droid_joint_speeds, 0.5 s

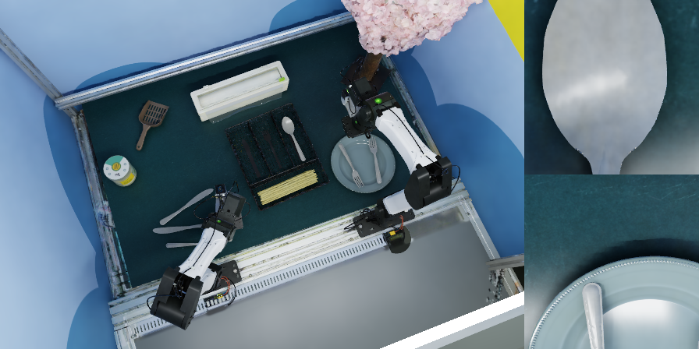R joints 5 83 71 -68 1 4, 284 -283 147, 18 0 -98, 1 -100 0, 22. L joints -42 65 24 -30 -12 -31, 181 190 14, 38 -6 -92, -17 -99 -1, 8. Camera -124 168 1364, 28 -10 -95, -33 -94 0

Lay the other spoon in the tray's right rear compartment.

[0.00, 0.00, 0.00, 0.00, 0.00, 0.00, 0.75, 0.00, -0.19, 0.59, -0.78, 0.00, 0.00, 1.00]
